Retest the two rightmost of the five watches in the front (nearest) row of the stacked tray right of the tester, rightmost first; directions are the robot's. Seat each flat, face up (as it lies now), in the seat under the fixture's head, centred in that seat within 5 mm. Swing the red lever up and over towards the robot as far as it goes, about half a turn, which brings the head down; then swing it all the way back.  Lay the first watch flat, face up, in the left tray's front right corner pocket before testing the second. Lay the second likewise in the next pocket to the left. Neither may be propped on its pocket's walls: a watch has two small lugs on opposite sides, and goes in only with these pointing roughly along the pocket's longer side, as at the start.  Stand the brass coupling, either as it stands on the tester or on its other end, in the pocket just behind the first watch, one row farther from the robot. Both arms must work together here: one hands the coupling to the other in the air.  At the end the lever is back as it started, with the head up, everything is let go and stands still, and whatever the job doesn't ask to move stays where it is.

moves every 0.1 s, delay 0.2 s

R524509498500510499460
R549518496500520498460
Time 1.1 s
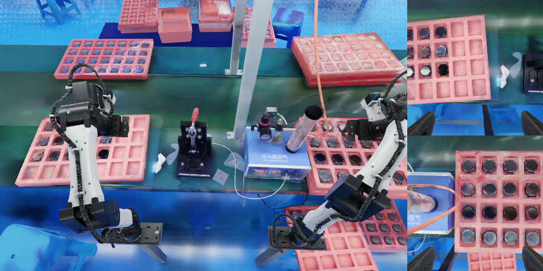C556 R631664367500589546600500499094 L424664372500588547600501498094

R565528491498527499477
R572531489497530499500
R570533489496530500500
R569534489496530501500
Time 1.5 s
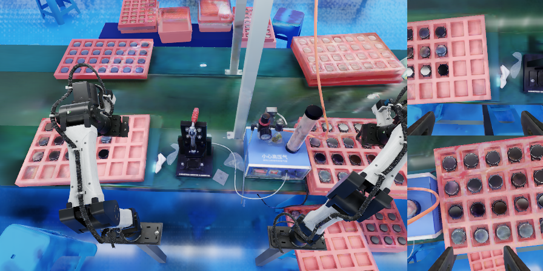C556 R643670364508589544598500482054 L424664372500588547600501498094

R568533487496530501500
R567534485496530501500
R566534484496530501500
R566533484496530500500
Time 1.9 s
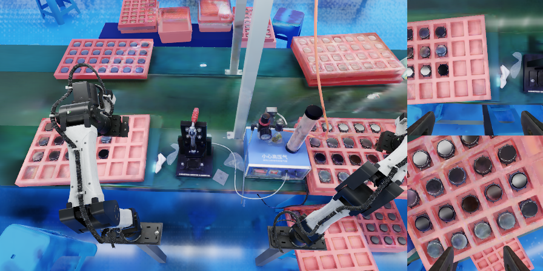C556 R663681360517592535589501455054 L424664372500588547600501498094

R567530485496531499500
R569526485497532498500
R558526489497525499500
R546530490496517501500
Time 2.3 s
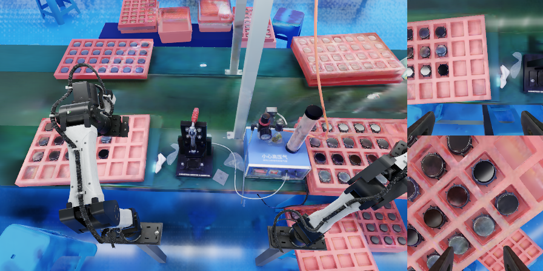C556 R681694355521595524573501432054 L424664372500588547600501498094

R530532494496510504500
R521532496496506505500
R515527497496505504500
R511522497497504503500
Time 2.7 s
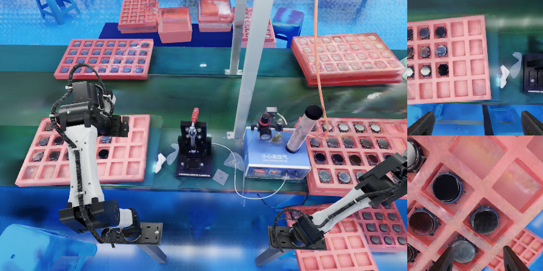C556 R693705352520597516562501422054 L424664372500588547600501498094

R509513496498504501500
R508505496499503500500
R508502496499503499500
R508502496499503499500
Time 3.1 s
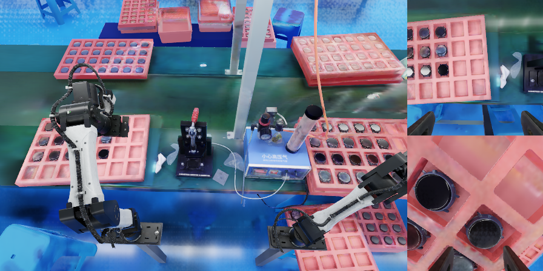C556 R694711353515598514561502421054 L424664372500588547600501498094

R508502496499503499500
R508502496499503499500
R507501497
R505501498
R502500499
hold
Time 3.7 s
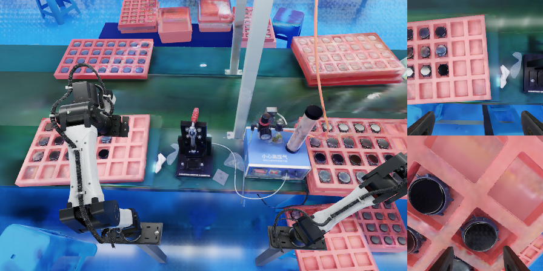C556 R696712352516598513560501420054 L424664372500588547600501498094

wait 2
R500505498499500501500
R500510497498501501500
R500511496
R500512497498501502500
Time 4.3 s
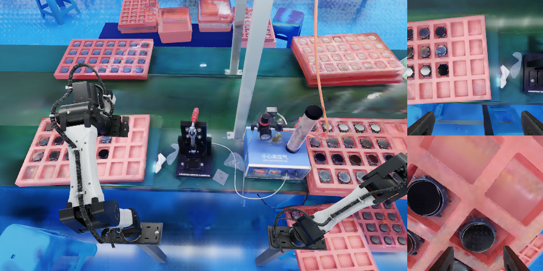C556 R696712351517598512559500419054 L424664372500588547600501498094

R498514497498500503500
R497516497497500504500
R496516498497500504500
R496514498498500504500
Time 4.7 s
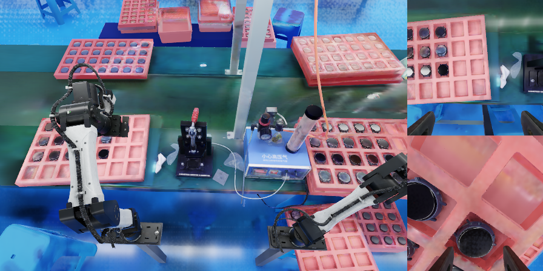C556 R697714351516598511558499419053 L424664372500588547600501498094

R496512498498500503500
R496512499498500503500
R496510498498500503500
R496510498498500503500
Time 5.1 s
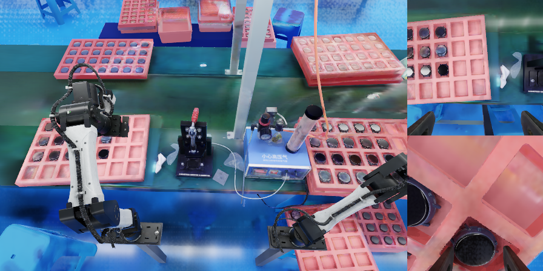C556 R697717351514599510558499419053 L424664372500588547600501498094

R496510498498500503500
R496510499498500503500
R496510498499500503500
R496510499499500503500
R496510499498500503500
R496509498499500503500
R497500499500500501500
R497492499501500499500
R497485499501500497500
R496478499502500496500
R497478499502500496500
R498478499502499495500
R497479499502499496500
R497480499502499496500
R497481499502499496500
R497481499502499496500
R497481499502500496500
R497482499502500496500
R497482499502499496500
R498482499502499497500
R500482500502499497500
R500486501501499497500
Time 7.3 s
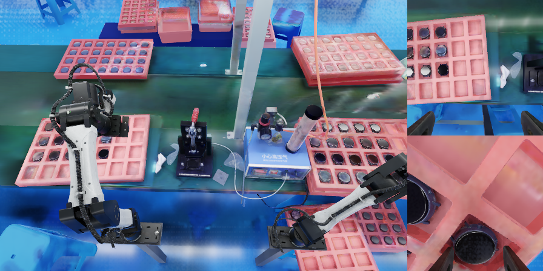C556 R696717351515598510558499419053 L424664372500588547600501498094

R500491501
R500496501
hold
hold
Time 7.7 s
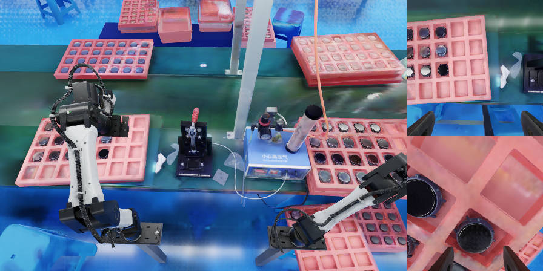C556 R696713351518598511558499419053 L424664372500588547600501498094

hold
R500504501500499501500
R499508501499499502500
R499511501499499503500
R499514501498499504500
R499517501498499504500
R499520501498499505500
R498525500497499506500
R498528500497499507500
R498530500497499507500
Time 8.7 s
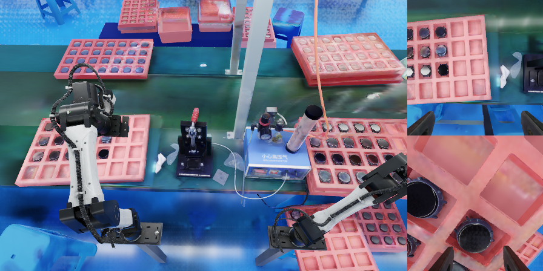C556 R697712351519598511558498419053 L424664372500588547600501498094

R498528500497499506500
R497525500497499506500
R497523500497499506500
R497523499497499506500
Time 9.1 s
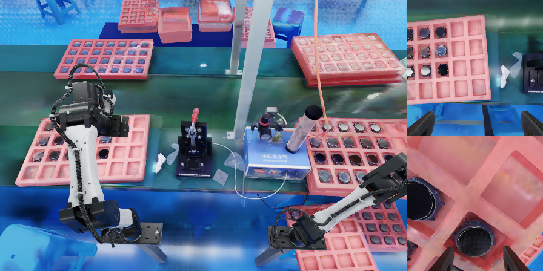C556 R697714351517598511558499419053 L424664372500588547600501498094

R497523500498499505500
R497522500498499505500
R497519500498499505500
R497515499498499504500
R498508499
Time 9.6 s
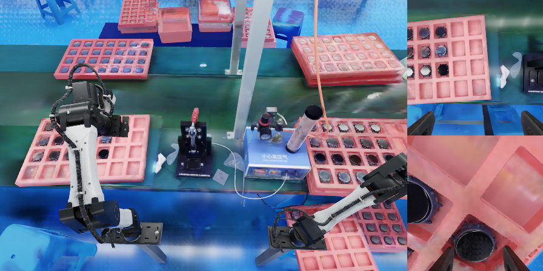C556 R697717351515598510558499419053 L424664372500588547600501498094

R498508499
R498508499
R498508499499500502495
R498508499499500502495
R499508498499500502494
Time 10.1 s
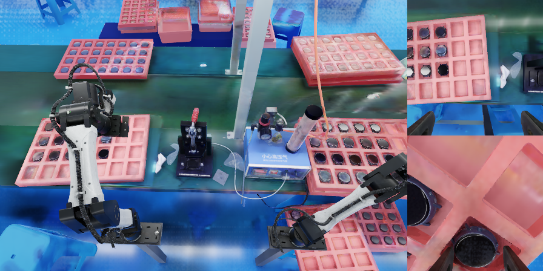C556 R697717351514598510559500419053 L424664372500588547600501498094

R500507497498501501494
R500507497498501501494
R500507497498501501494
R500507497498501501495
